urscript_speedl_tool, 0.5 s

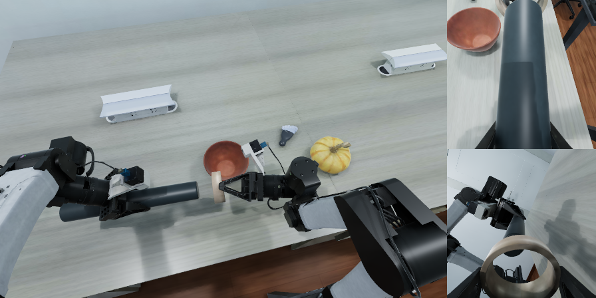R 2 538 217, -100 0 1, 1 92 40, 79. L -193 547 185, 70 71 10, 16 -2 -99, 45. Camera 701, 0 86 52, 100 0 0

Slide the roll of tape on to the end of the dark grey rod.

speedl(in_tool([-0.005, -0.014, 0.033, -0.07, -0.03, -0.01]), a=5) # right
rq_move(150) # right
speedl(in_tool([0.002, 0.000, 0.000, 0.00, 0.01, 0.00]), a=5) # left
rq_move(255) # left
